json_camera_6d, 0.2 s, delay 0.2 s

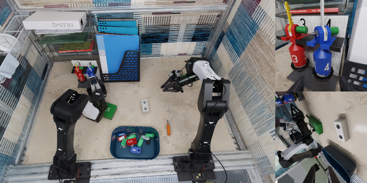R 144 -17 894, -86 37 34, 50 71 50, 22. L -264 -54 996, -38 -74 55, 92 -31 22, 55. Camera 889, 0 -56 -83
{"right": {"position": [0.144, -0.017, 0.894], "rotation": [0.058, -0.603, 0.795, 0.503, 0.706, 0.499], "gripper": 0.022}, "left": {"position": [-0.264, -0.054, 0.996], "rotation": [-0.011, -0.594, -0.804, 0.925, -0.312, 0.218], "gripper": 0.055}}

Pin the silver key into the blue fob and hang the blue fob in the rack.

{"right": {"position": [0.144, -0.017, 0.894], "rotation": [0.058, -0.602, 0.796, 0.503, 0.707, 0.498], "gripper": 0.022}, "left": {"position": [-0.264, -0.063, 0.978], "rotation": [-0.012, -0.596, -0.803, 0.925, -0.311, 0.217], "gripper": 0.056}}
